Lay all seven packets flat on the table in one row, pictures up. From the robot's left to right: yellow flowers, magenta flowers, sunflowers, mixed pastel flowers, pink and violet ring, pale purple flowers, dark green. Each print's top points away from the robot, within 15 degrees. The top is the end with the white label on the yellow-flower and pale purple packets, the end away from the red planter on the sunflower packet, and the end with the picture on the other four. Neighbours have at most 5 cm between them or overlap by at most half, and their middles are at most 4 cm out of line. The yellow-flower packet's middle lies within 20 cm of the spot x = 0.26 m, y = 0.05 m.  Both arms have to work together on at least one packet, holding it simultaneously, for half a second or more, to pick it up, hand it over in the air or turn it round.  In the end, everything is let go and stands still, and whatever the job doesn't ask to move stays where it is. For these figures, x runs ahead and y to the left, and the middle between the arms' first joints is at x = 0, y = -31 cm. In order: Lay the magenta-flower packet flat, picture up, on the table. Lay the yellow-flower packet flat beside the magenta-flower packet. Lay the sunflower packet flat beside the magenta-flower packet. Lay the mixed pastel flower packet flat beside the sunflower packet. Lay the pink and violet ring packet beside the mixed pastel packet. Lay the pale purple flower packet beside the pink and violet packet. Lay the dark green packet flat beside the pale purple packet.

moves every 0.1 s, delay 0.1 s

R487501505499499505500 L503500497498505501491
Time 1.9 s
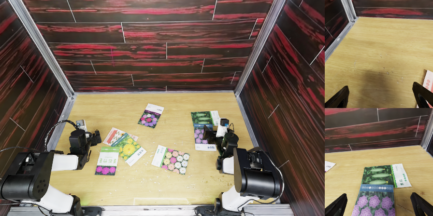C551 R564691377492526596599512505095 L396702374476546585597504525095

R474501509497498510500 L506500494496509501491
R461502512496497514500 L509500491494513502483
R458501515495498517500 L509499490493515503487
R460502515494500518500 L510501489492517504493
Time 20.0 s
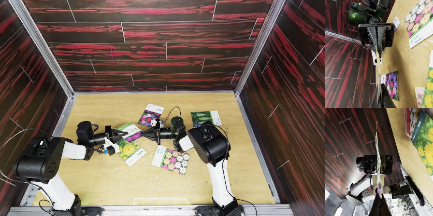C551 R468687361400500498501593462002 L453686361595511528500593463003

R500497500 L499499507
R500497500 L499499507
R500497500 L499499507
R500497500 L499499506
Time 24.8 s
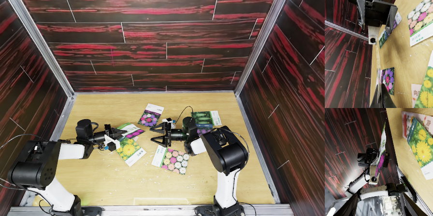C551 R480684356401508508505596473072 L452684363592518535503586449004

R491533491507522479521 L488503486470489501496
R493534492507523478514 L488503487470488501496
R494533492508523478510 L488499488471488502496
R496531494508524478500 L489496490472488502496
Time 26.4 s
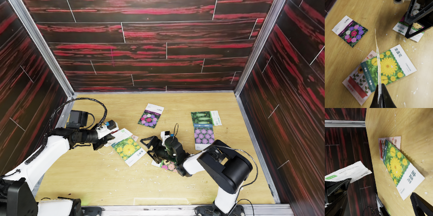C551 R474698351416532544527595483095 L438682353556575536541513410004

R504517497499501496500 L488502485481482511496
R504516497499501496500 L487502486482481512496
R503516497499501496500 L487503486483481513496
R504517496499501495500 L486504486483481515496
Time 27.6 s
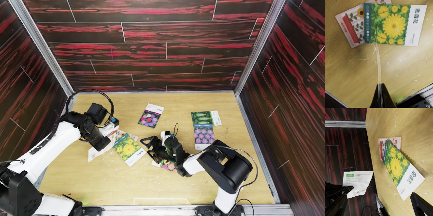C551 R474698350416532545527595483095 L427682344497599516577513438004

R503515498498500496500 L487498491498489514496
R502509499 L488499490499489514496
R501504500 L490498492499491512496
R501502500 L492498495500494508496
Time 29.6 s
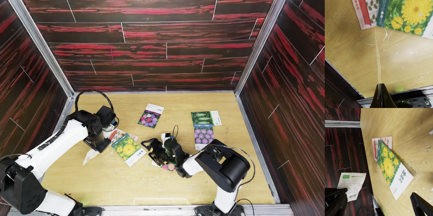C551 R475702350418536544531593482095 L423682341475596515580529448004

L485511489509496518497
L482509490512495520497
L480506492515494520497
L480505494516493520497
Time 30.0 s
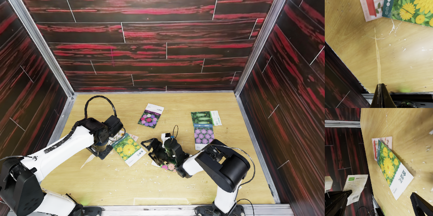C551 R475702350418536544531593482095 L421686337460589519575544450004

L479506494516493521497
L479509494516493521497
L479513493516493522497
L479520493515493523497
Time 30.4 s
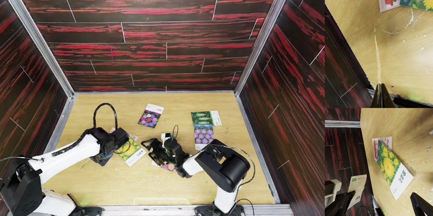C551 R475702350418536544531593482095 L416690334439574528564567462004

L480524493516494523497
L481526494515495520497
L484527495515495517497
L488525498512497511497
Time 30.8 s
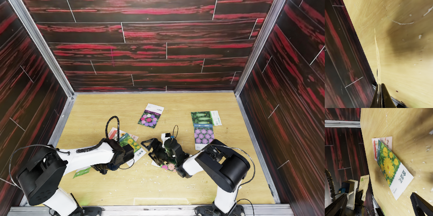C551 R475702350418536544531593482095 L411699331423556532549583472004

L492524500510498507497
L494519500507499503497
L496516500505500502497
L496510499503501502497
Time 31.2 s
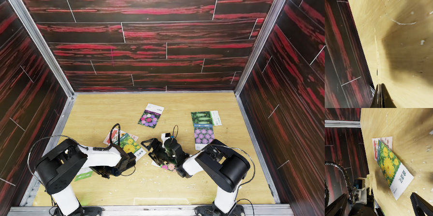C551 R475702350418536544531593482095 L410706331421551534546586479004

L495507498501501503497
L494503497500501503540
L494502496499501504540
L493500496499501504540
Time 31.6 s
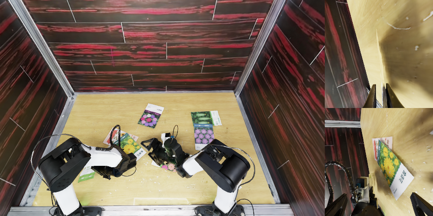C551 R475702350418536544531593482095 L411708332421551535547586481042

L493500495499501505540
L493500495498501505540
L493500495498501505526
L492499495498501504510
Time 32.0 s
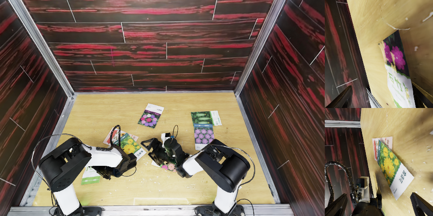C551 R475702350418536544531593482095 L411708332421551535547586481088

L493499495498501504500
L493499495498501504500
L493499495498501504500
L492499495498501504500
L503493491498501504500
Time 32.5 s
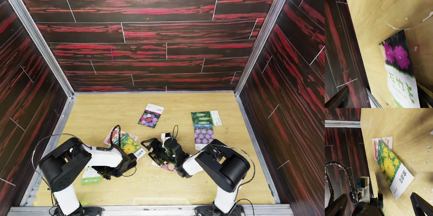C551 R475702350418536544531593482095 L410708332421551535547586481094

L514487487499501504500
L524479484499500503500
L526474481498498503500
L516473484497496500494
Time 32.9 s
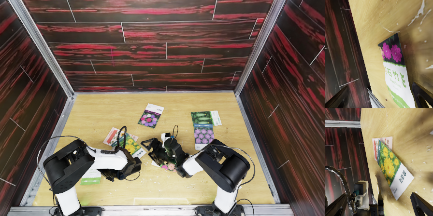C551 R475702350418536544531593482095 L419704330423550540547586481094

L508475487496494498494
L504483496496493491480
L506488504497494483483
L509494511497494478475
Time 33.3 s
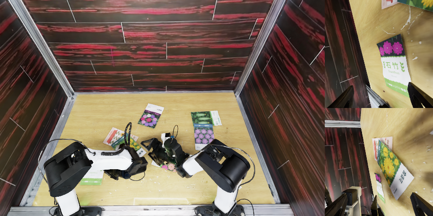C551 R475702350418536544531593482095 L424699330426556537554582483072

L513501514498496475483
L518507517498497474476
L521510518498498473484
L523509519499498471475
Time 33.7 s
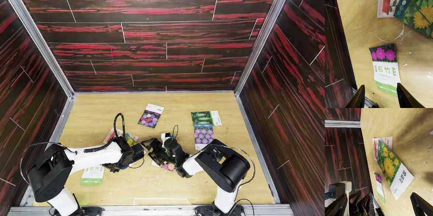C551 R475702350418536544531593482095 L427700335440573533573567487041

L525508521500498470483
L527506522501499469476
L527505522502499469484
L527504522502499469483
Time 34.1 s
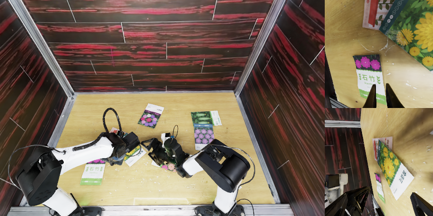C551 R475702350418536544531593482095 L432702341460586531589544491008

L527504522502499469492
L527505521502500469500
L526505519502500470500
L522502514502501477500
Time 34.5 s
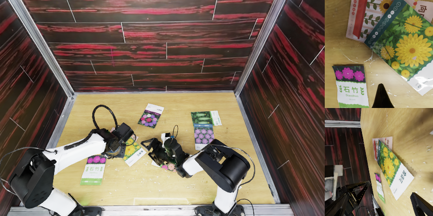C551 R475702350418536544531593482095 L437704346480593531597522496000

L519504511502502482500
L515507508502502487500
L511510506502502489500
L508509506502502491500
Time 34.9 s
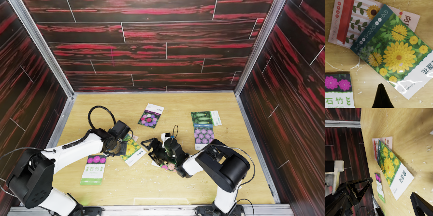C551 R475702350418536544531593482095 L441706348495595531600507497000

L507509505502502493500
L506508505502502495500
L505510504501502496500
L503511503501501497500
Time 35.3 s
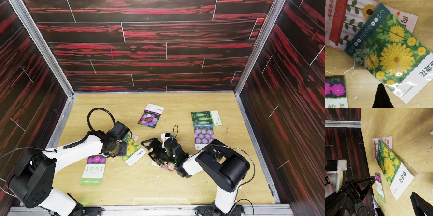C551 R475702350418536544531593482095 L442708349498595532600503497000

L503510503
L502507502
L502504503
L502503502
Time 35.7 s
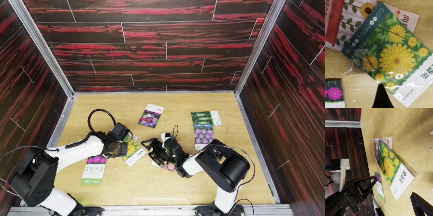C551 R475702350418536544531593482095 L442710349498595533600503497000

L502503502
L501504501
L501504501
L501503501
L501503501
L501503501
L501503501
L501503501
L501503501
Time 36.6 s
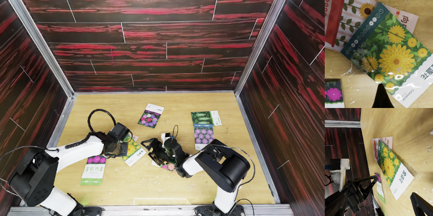C551 R475702350418536544531593482095 L442710349499595533600502497000

L501502502
L502501502
L502500501
hold
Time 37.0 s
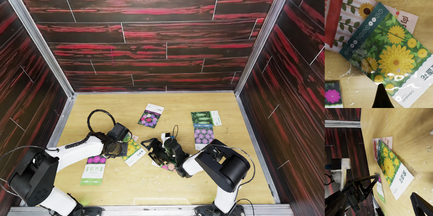C551 R475702350418536544531593482095 L442710350500594533600501497000

hold
R497505503 L498511502
R493509505 L496521505
R493513505 L496527504
R494511504 L498526504
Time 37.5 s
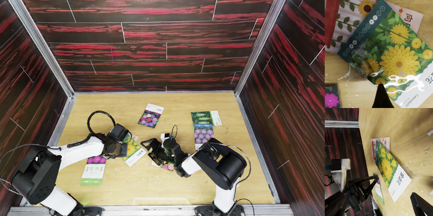C551 R474706351418538543532593480095 L441716350499595531600502497000

R495509502502499502500 L502519501
R495507502503499503500 L504515498503501498500
R494507502503499503500 L503516496
R494507503503500503500 L503518495
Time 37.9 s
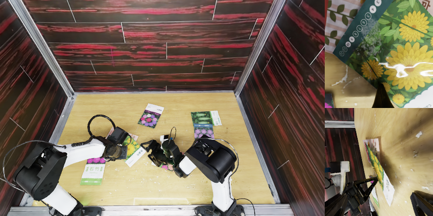C551 R473710352418537544531593481095 L440719349500594533600501497000

R494507502 L502518495
R495507500 L502518495
R487505503 L502517496
R478503508498500498500 L502517496
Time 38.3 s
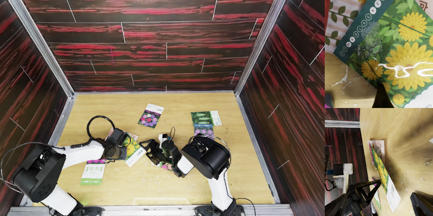C551 R470709354417533544529594484095 L440719349501594535600501497000

R471502512497500498500 L502516496
R470501514497501498500 L502516497
R482503508496501497500 L502512499
R491497503 L502509501497501500500
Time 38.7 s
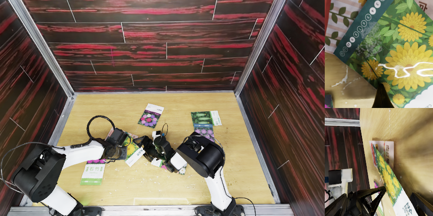C551 R462710358417535543531594483095 L440718350500593536600501497000

R497495499499501500460 L502509501496501500500
R497495498499501500460 L502508501496501500500
R496491499501500502460 L503497501497501500500
R494486499502500504460 L502487501497501500500
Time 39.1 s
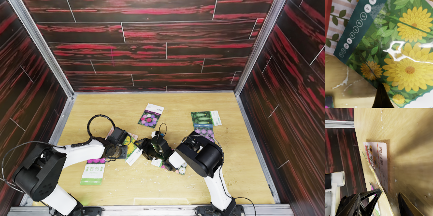C551 R462712358419539543534592480047 L441718351500593535600501497000

R494485499502499504460 L502473500497501500500
R494486499502499504473 L502460500
R494487497500499504486 L503471499
R495492495 L502471494502506504514
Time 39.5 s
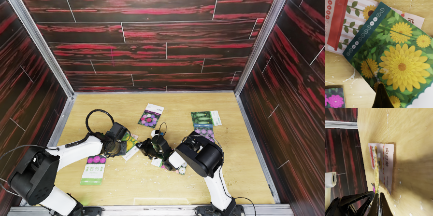C551 R462710360418536545532593483004 L441710352500594535600501497000

R498497494 L499464490506510510513
R498497494 L499450492512514514522
R498497494 L499443496516515516513
R498497494 L496443497517515518519
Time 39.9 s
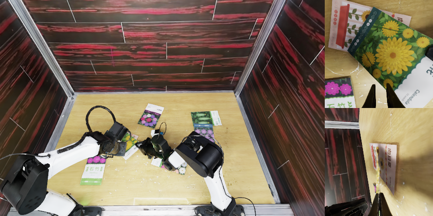C551 R461709360418535545531594483003 L442702349497592539599509487021

R498497494 L493445497517514520513
R498482494 L492445496516515520520
R499468495 L492444497517514520514
R502460497495495501499 L491442497518514520513
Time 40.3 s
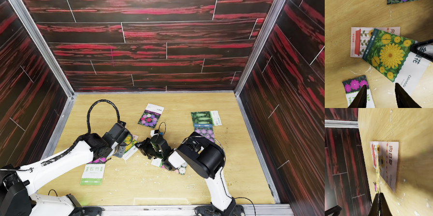C551 R461706358418537544532593482003 L442686347491583555591529472050

R505460498492491502499 L492442496518514520507
R508472498486486502499 L492447497516513518500
R512484498482483501499 L492452498515511516500
R513492493479480500499 L493462499512508513500
